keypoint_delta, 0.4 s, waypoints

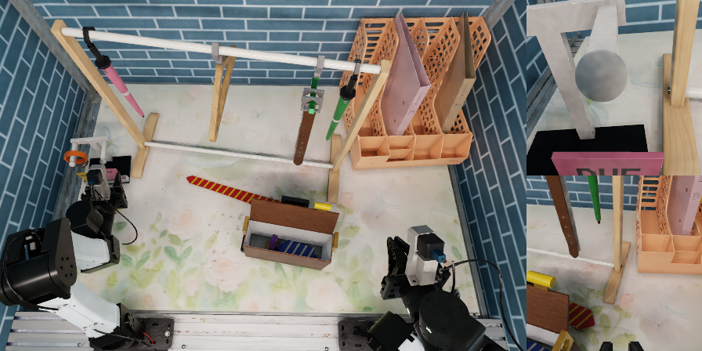R 245 612 117, -12 41 90, 99 1 12, 10. L -426 850 350, -12 24 96, 99 11 9, 43. Camera 922, 0 92 38, 100 0 0

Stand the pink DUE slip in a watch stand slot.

R500500500504500501496500499 L507509498498507497506511498
